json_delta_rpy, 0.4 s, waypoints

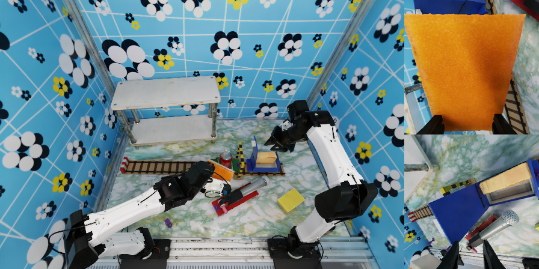R 346 -223 253, 24 37 -90, -42 -79 -44, 32. L 245 39 233, 72 -40 -57, -49 29 -82, 54. Camera -115 62 894, 64 1 -77, 0 -100 -1

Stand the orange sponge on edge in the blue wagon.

{"right": {"position": {"x": -40.0, "y": 69.5, "z": 50.1}, "rotation": {"roll": 1.1, "pitch": -20.5, "yaw": 33.9}, "grip": 0.39}, "left": {"position": {"x": 3.7, "y": -6.4, "z": 11.2}, "rotation": {"roll": -2.8, "pitch": -3.4, "yaw": -1.0}, "grip": 0.46}}
